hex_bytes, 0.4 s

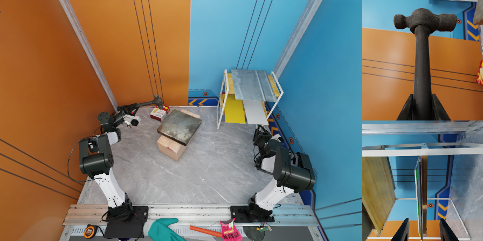R 448 717 520, 10 3 99, 0 100 -3, 36. L -268 609 609, 71 -13 69, 16 99 2, 21. Camera 879, -1 77 63, 100 1 0

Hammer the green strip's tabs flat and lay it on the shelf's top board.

8028187FA7F67FD8139EE800800800800800800FFF
